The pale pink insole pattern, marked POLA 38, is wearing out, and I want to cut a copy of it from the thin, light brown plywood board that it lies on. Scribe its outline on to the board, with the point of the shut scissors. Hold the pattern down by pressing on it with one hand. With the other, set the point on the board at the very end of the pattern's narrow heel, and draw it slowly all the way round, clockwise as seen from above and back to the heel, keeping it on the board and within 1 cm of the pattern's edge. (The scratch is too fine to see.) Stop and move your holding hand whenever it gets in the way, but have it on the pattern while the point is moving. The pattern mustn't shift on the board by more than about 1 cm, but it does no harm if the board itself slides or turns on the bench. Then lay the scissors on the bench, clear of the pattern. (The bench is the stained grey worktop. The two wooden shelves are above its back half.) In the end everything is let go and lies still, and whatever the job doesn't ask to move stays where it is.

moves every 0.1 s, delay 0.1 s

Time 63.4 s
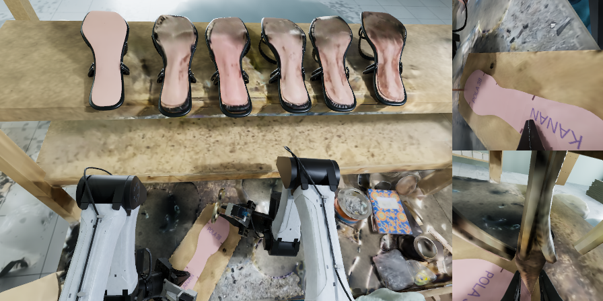C555 R502685317410525535528472592021 L482702277571562533482561423000

R508509486490503501490 L482534468483494514500
R507509484490503501490 L481535468482494514500
R506508483489503501490 L481535467482494515500
R506508481488503502490 L481536467482494515500
R506508479488502502490 L480536466482494515500
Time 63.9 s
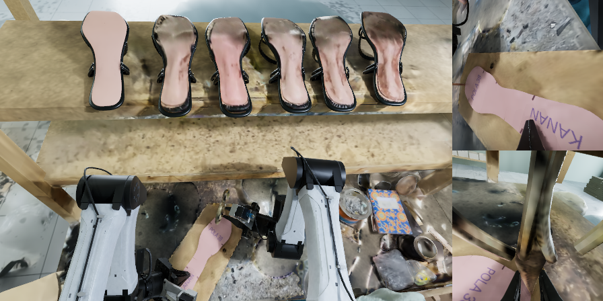C555 R505685316411525537531474592021 L482702277571562533482561423000

R505508479487502503490 L480537466481493515500
R505508479488502502490 L480537466481494515500
R503507479488502502490 L480537465481494516500
R502507478487502502490 L480538465481494516500
R502507477487502503490 L479538465481494516500
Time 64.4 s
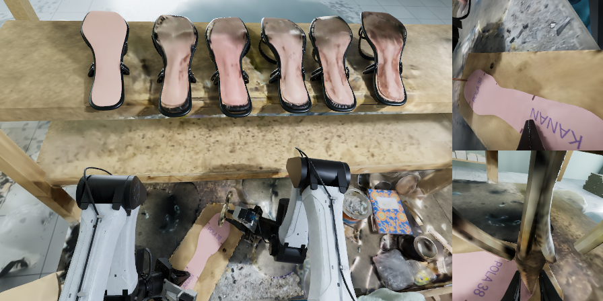C555 R507684314411526538533478592021 L482702277571562533482561423000

R502507478487502503490 L479538465480493516500
R502507477487502503490 L479539464480493516500
R502507476486501503490 L479539464480493517500
R502507475486501503490 L478539464480493517500
R501507477487501503490 L478539464480493517500
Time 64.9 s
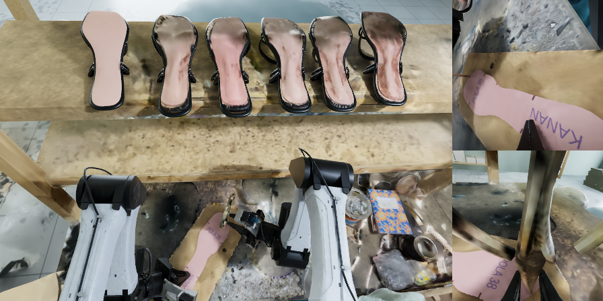C555 R508684311412526539535483592021 L482702277571562533482561423000

R500507478488501502490 L477541462479493518500
R499507479488501502490 L476542461479492518500
R499505483491500502490 L475543461478492519500
R499504488493500502490 L475544460478492519500
R499503490494500501490 L474545459477492520500
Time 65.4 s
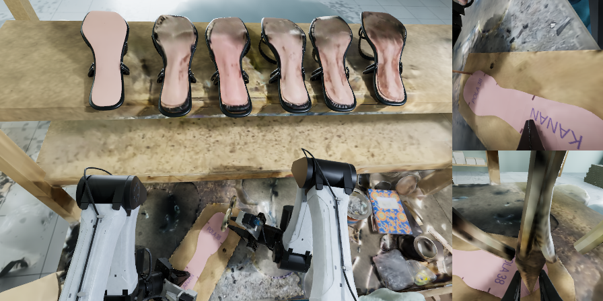C555 R508684309412527539536486592021 L482702277571562533482561423000

R500503493496500501490 L475546460477492520500
R501503496497501500490 L475546460477492520500
R502502498498501500490 L475547460477492520500
R501502498 L476548461477492520500
R501501497 L476549461477492520500
R500500500500500500490 L500500500500500500500
L500500500
L499502501
L498503500
L494511495496498504500
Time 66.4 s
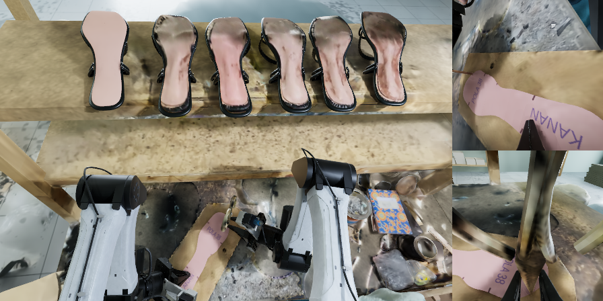C555 R508684309412527539536486592021 L482702277571562533482561423000

L491518491494497507500
L491519491494497507500
L489522488492496509500
L487525486491496510500
L485527484490495511500
L485527484490495511500
L484529482489495512500
L483531480487495514500
L481533478486494515500
L480535477485494516500
L478537476485493516500
L478536476485493516500
L479536476485493516500
L479536475485494516500
L479536475485494516500
L479536476485493516500
L479536475485494516500
L479536476485494516500
L479536476485493516500
R502500497499501500490 L479536475485494516500
R503500495498502500490 L479536475485494516500
R505500492496502501490 L479536476485493516500
R505500492496502501490 L479536475485494516500
R503501492496502501490 L479536476485493516500
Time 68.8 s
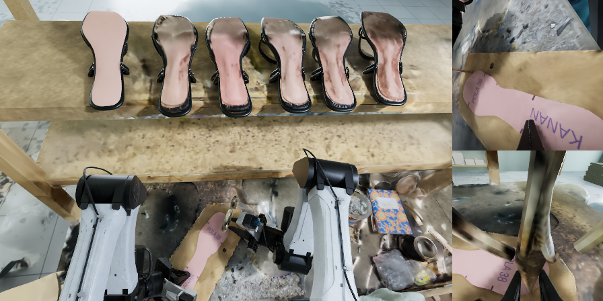C555 R509684308412527540538487592021 L482702278571562532482561423000

R500502491495501501490 L479536476485493516500
R498503489494500501490 L479536475485494516500
R498503490494500501490 L479536476485493516500
R497504488494500501490 L479536476485493516500
R496504486493500501490 L479536476485493516500
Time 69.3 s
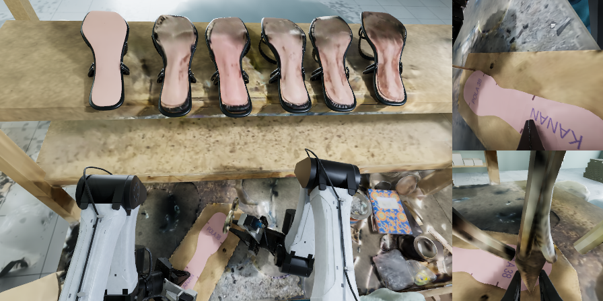C555 R510684307413528540539490592021 L482702278571562532482561423000

R495504485492500501490 L479536476485493516500
R495504484492499501490 L479536476485493516500
R495504484492499501490 L479536476485493516500
R494504483492499500490 L479536476485493516500
R494504482492499500490 L479536476485493516500
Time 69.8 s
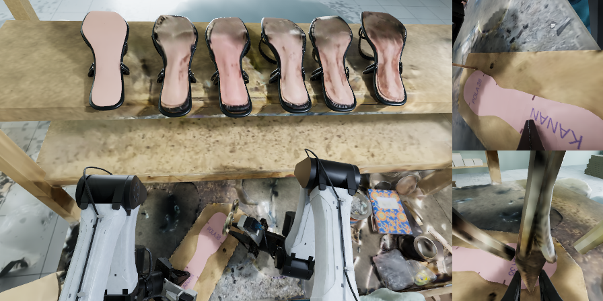C555 R509684305413529540539493592021 L482702278571562532482561423000

R493504481492499500490 L479536476485493516500
R494504485493499501490 L479536476485493516500
R494504486493498501490 L479536476485493516500
R493504486493498501490 L478536476485493516500
R491504483493497501490 L479536476485493516500
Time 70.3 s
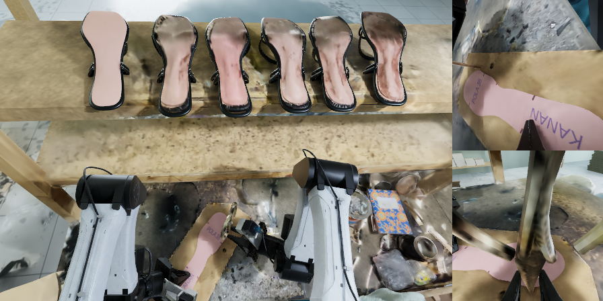C555 R508684302413531538539495592021 L482702278571562532482561423000

R490504481492497501490 L479536476485493516500
R490504481492497500490 L479536476485493516500
R491503482492497500490 L479536476485493516500
R491503482493497500490 L479536476485493516500
R491503483493497501490 L479536476485493516500
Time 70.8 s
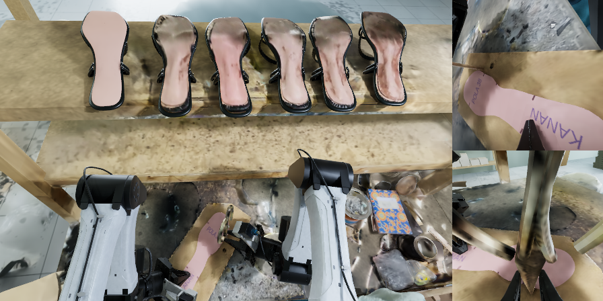C555 R506684299412532535536498593021 L482702278571562532482561423000

R491503483493497501490 L479536476485493516500
R492503484493496501490 L479536476485493516500
R492503483493496500490 L479536476485493516500
R491503482493496500490 L479536476485493516500
R490502481493496500490 L479536476485493516500
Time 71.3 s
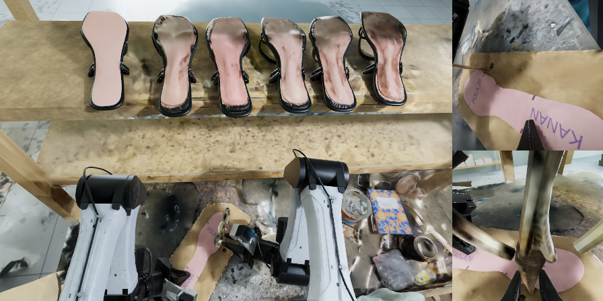C555 R504684296411533532533499594021 L482702278571562532482561423000

R490502481493496500490 L479536476485493516500
R491502483493496500490 L479536476485493516500
R492503484493497500490 L479536476485493516500
R493502485494497500490 L479536476485493516500
R492502485494497500490 L479536476485493516500
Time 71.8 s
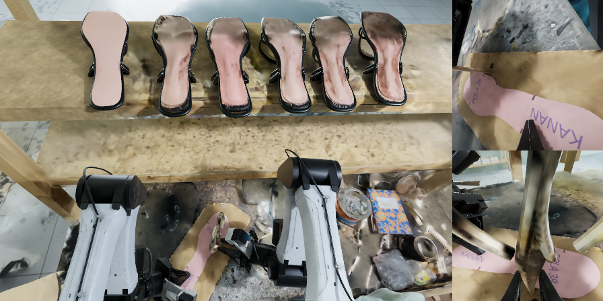C555 R501684293410534527529501596021 L482702278571562532482561423000

R492502484494496500490 L479536476485493516500
R491502484495496501490 L479536476485493516500
R491501484495495501490 L479536476485493516500
R491501484495495501490 L478536476485493516500
R492501485495495501490 L479536476485493516500
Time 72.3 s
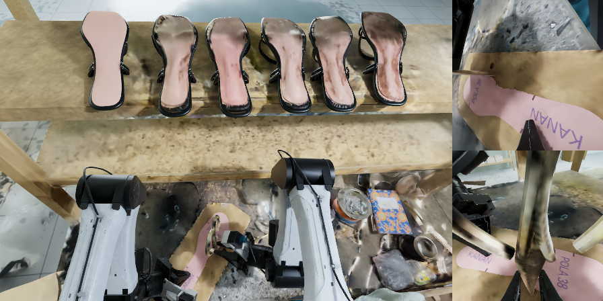C555 R499684290409534523525503597021 L482702278571562532482561423000

R492501484495495500490 L478537475484493517500
R492501484495495500490 L478537475484493517500
R491501483495495500490 L478537475484493517500
R491501483495495500490 L477538474484493517500
R492501484495495500490 L477538474484493517500
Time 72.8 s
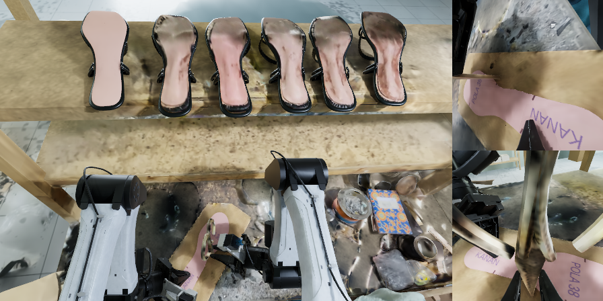C555 R496684287408535518520504598021 L482702278571562532482561423000

R494501486495496500490 L477538474484493517500
R494501486495497500490 L477539473483493518500
R494502485495496499490 L477539473483493518500
R493502484495496499490 L477539473483493518500
R493502484495496499490 L476540472483493518500
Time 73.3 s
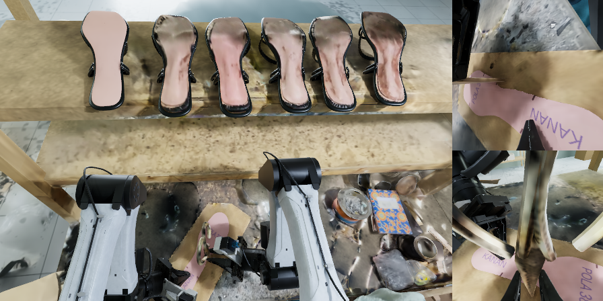C555 R494684285407535514516504599021 L482702278571562532482561423000

R494502483495496499490 L476540472483492518500
R494502484495496499490 L475540472483492519500
R495502483495496499490 L475540472482492519500
R495502483495496499490 L475541471482492519500
R496502482494496499490 L475541471482492519500
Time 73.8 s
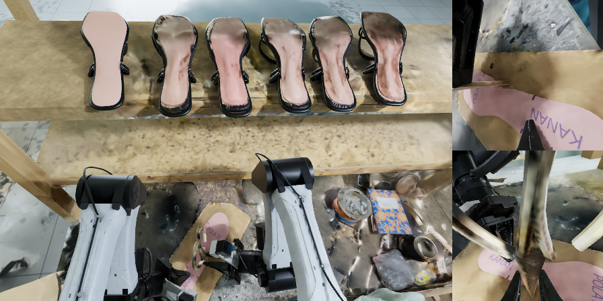C555 R492684282407536510512505599021 L482702278571562532482561423000

R496502481494496498490 L474541471482492519500
R496502481494496498490 L474542470482492520500
R496502482494496498490 L474542470482492520500
R498501488496498499490 L474543469481492520500
R499500495498499500490 L473545469480492521500
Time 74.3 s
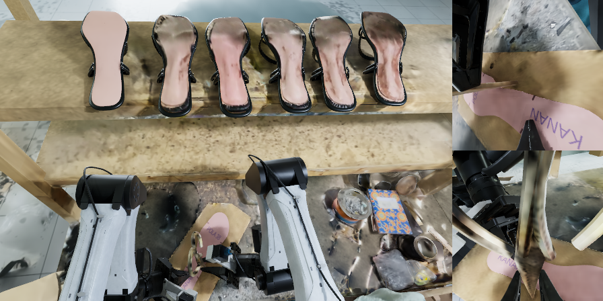C555 R490684279407537505508506599021 L482702278571562532482561423000

R500500498499500500490 L473546469480492521500
R500500501500500500490 L473546469480492521500
R500500502 L473546467480492521500
L474547467480492521500
R499499501 L474548468480492521500
R498497499500499502490 L475549468480492521500
R500500500500500500490 L500500500500500500500
R500500500
L499501499
L498504500
L498504499
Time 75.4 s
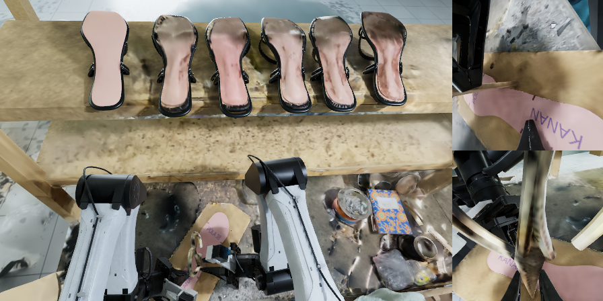C555 R490684279407537505508506599021 L482702278571562532482561423000

L502497503502501499500
L505490506505503495500
L509483509508504492500
L512477510511506490500
L511479504507505488500
L507482498501504487500
L503484491495502485500
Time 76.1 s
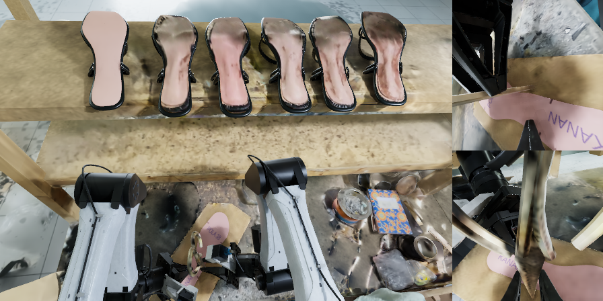C555 R490684279407537506509507599021 L485698281576555534483567428000

L500485486490500483500
L496486487486498480500
L494486487484496478500
L491486497483493478500
L489486503483491478500
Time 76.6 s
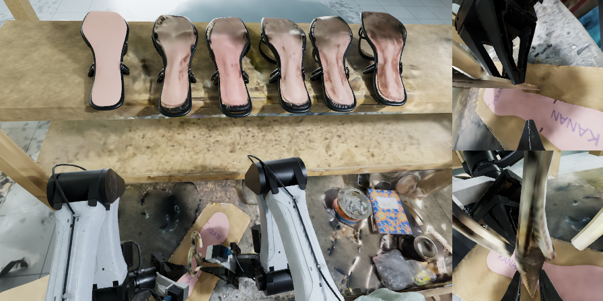C555 R490684279407537506509506599021 L481694280583545533498561421000

L492488511481492478500
L493490516478492478500
L498492523475493478500
L501492527472494478500
L506494530471495479500
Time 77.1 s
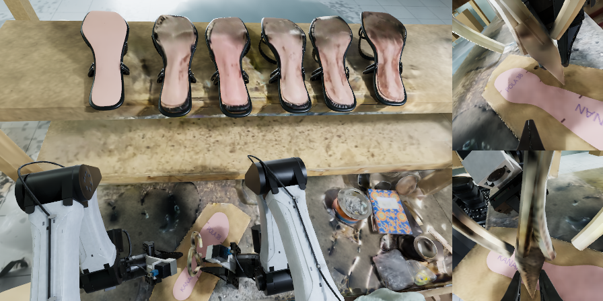C555 R490684279407537506509506599021 L476693290587536535517544412000

L511494533471496481500
L512494523475498484500
L517496522475498486500
L520498525475497487500
L519498524478498489500
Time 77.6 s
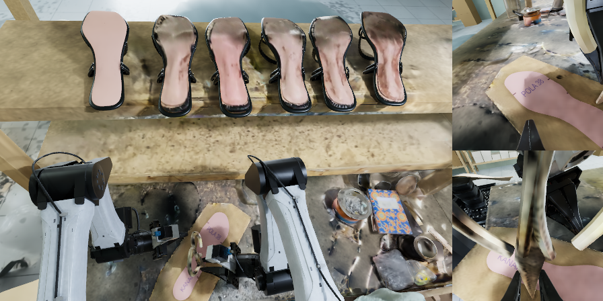C555 R490684279407537506509506599021 L480694303590532529526516405000

L528504518480499494500
L533510509480500498500
L536515505481500501500
L537521500483502504500
L533525496486502506500
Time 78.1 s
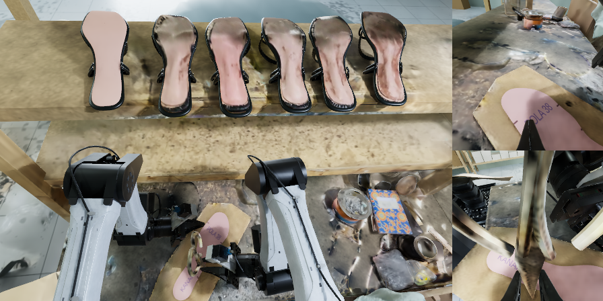C555 R490684279407537506509506599021 L493694310592534520523495403000

L524526493488501506500
L515528491489500506500
L503529488489498506500
L495530487490496507500
L490533482489495508500
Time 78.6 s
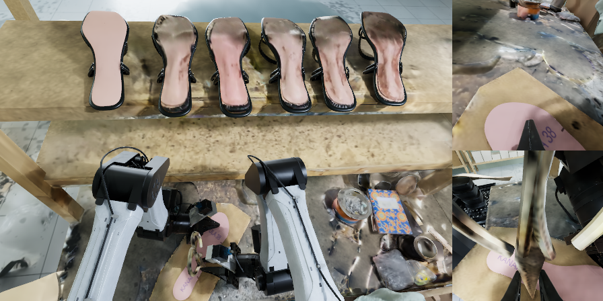C555 R490684279407537506509506599021 L503699311590541513520488403000

L489535479489495509500
L487536476488495509500
L487535475488495509500
L486538473487494511500
L486537474488494510500
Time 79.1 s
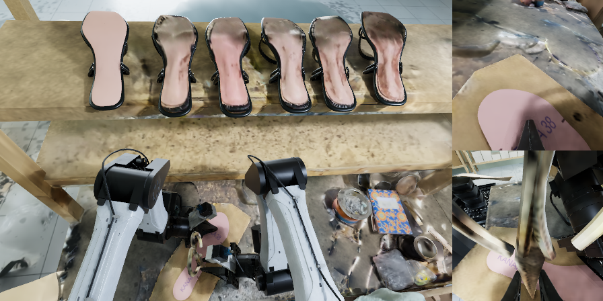C555 R490684279407537506509506599021 L501703309587547514523485404000

L484540471487494512500
L483542470486494513500
L482544469485494514500
L481546468485494515500
L480549465484493516500
L479551463483493517500
L478552463483493517500
L478552464483493517500
L478552463483493517500
L478552462483493517500
L478552462482493517500
L478552463483493517500
L478552463483493517500
L478552462482493517500
L478552462482493517500
R501494499499500504490 L478552462482493517500
R502487499498499509490 L478552462482493517500
R506485500502499511490 L478552462482493517500
R510485503506500512490 L478552462482493517500
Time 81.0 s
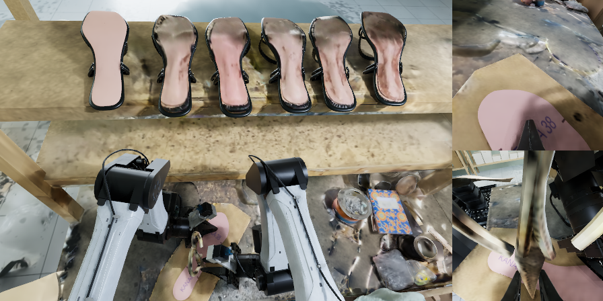C555 R491683279406535506509507599021 L501703309587547514523484404000

R514488508511501511490 L478552462482493517500
R515490511513501510490 L478552462482493517500
R511492511512500508490 L478552462482493517500
R509494511511500506490 L478552462482493517500
R507495509509500505490 L478552462482493517500
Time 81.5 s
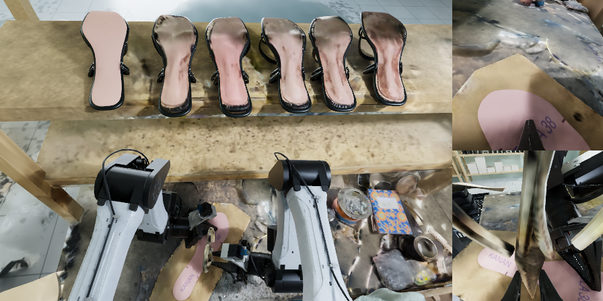C555 R497681283404526515514496599021 L501703309587547514523484404000

R507496509508500505490 L478552462482493517500
R507497509507501505490 L478552462482493517500
R505497506505500504490 L478552462482493517500
R504497505504500504490 L478552462482493517500
R504496507505500503490 L478552462482493517500
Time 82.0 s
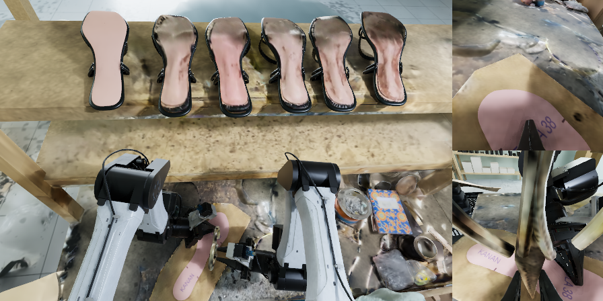C555 R500681285404523518516490598021 L501703309587547514523484404000

R504497508504501503490 L478552462482493517500
R504497507503501503490 L478552462482493517500
R503497506503500503490 L478552462482493517500
R502496505503500503490 L478552462482493517500
R501496504502499503490 L478552462482493517500
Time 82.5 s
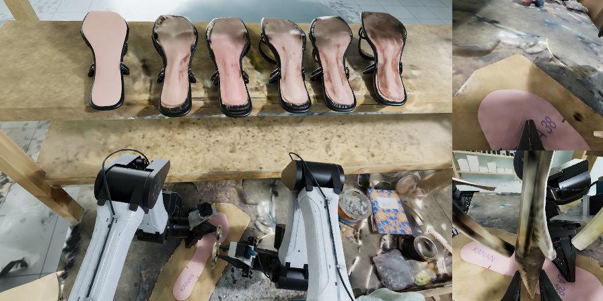C555 R501681287405523521518487597021 L501703309587547514523484404000

R500496503502499503490 L478552462482493517500
R500496502502499503490 L478552462482493517500
R500496503501499503490 L478552462482493517500
R500496502501499503490 L478552462482493517500
R500498501 L478552462482493517500
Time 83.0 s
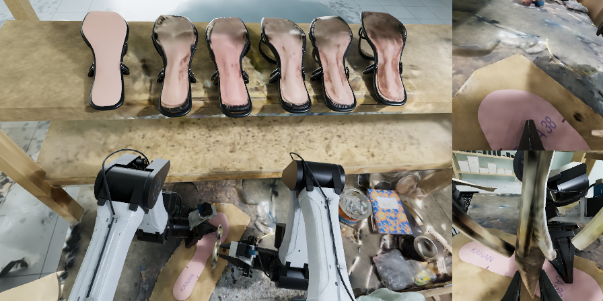C555 R501681287404521521518485597021 L501703309587547514523484404000

R500498500 L478552462482493517500
L478552462482493517500
L478552462482493517500
L478552462482493517500
L478552462482493517500
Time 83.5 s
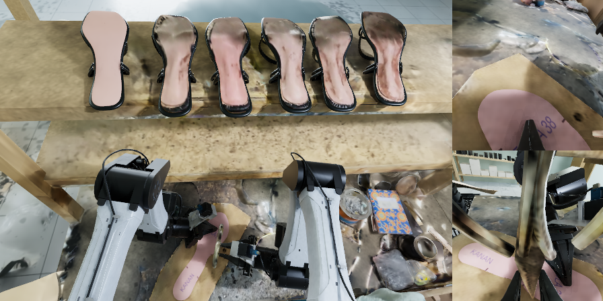C555 R501680287404519520517485597021 L501703309587547514523484404000

R498502499500499499490 L478552462482493517500
R495504499500498498490 L478552462482493517500
R494505499500498497490 L478552462482493517500
R494507500501498496490 L478552462482493517500
R494509500500499494490 L478552462482493517500
R497512503500501493490 L478552462482493517500
R500513505500503492490 L478552462482493517500
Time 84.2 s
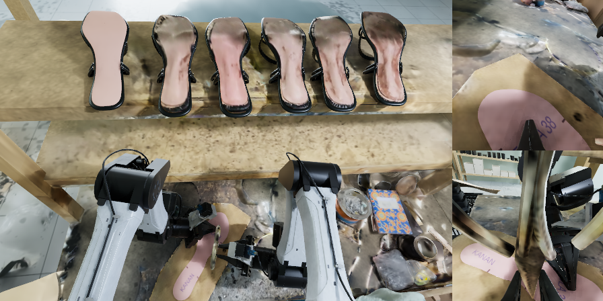C555 R500681287404520517515485598021 L501703309587547514523484404000

R502512506500503493490 L478552462482493517500
R502512507500504492490 L478552462482493517500
R503513507500504492490 L478552462482493517500
R503512506500503492490 L478552462482493517500
R503512506501503492490 L478552462482493517500
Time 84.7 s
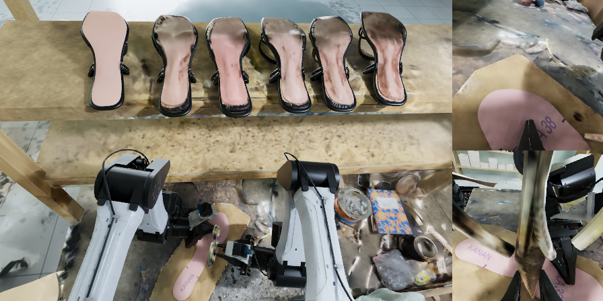C555 R500683288405525520516484597021 L501703309587547514523484404000

R503512507501504492490 L478552462482493517500
R503510507501503492490 L478552462482493517500
R504512508501504491490 L478552462482493517500
R505515509501505490490 L478552462482493517500
R505515509501505490490 L478552462482493517500
R500500500500500500490 L478552462482493517500
L478552462482493517500
L478552462482493517500
L478552462482493517500
R497501497 L478552462482493517500
R496501495499498499490 L478552462482493517500
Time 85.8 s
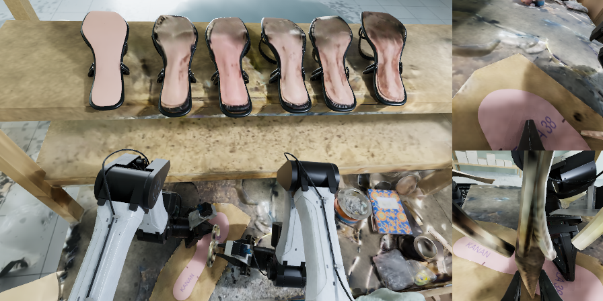C555 R500684288406527521517485597021 L501703309587547514524484404000

R495500493499497499490 L478552462482493517500
R493500491498497499490 L478552462482493517500
R493500491498497499490 L478552462482493517500
R493500491498497499490 L478552462482493517500
R494501492498497499490 L478552462482493517500
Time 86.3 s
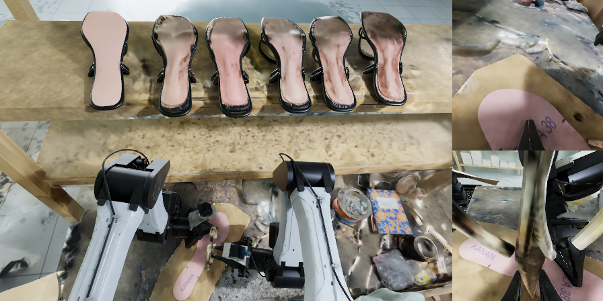C555 R498684286405527517514486598021 L501703309587547514524484404000

R494501492498497499490 L478552462482493517500
R494502491498497499490 L478552462482493517500
R494502491498497499490 L478552462482493517500
R493502490498496498490 L478552462482493517500
R493502489498496498490 L478552462482493517500
